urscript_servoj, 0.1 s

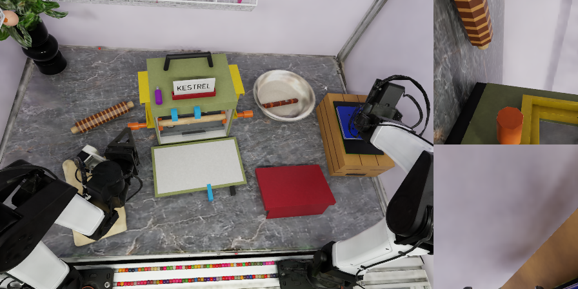R joints -19 100 61 -1 34 118, 400 -545 130, 40 -74 -53, -22 48 -85, 40. L joints -29 103 14 78 -25 -95, 355 187 83, 98 -6 -19, 19 1 98, 40. Camera 12 22 734, 44 -10 -89, -5 -99 9
servoj([-0.3348, 1.7418, 1.0623, -0.0118, 0.5983, 2.0540]) # right
rq_move(143) # right
servoj([-0.5096, 1.7951, 0.2468, 1.3634, -0.4363, -1.6649]) # left
rq_move(142) # left

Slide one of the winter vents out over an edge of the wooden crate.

servoj([-0.3550, 1.7518, 1.0582, -0.0034, 0.6220, 2.0453]) # right
rq_move(142) # right
